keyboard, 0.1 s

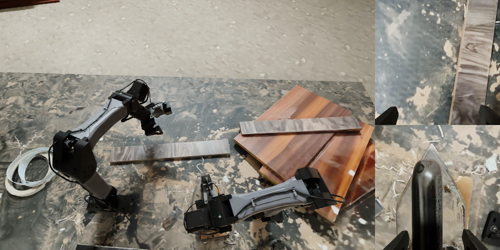R 82 793 118, -5 93 36, 97 -3 23, 61. L -132 752 448, 47 87 10, 24 -2 -97, 92. Camera 897, 0 86 51, 100 0 0

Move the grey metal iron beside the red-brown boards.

R> x1
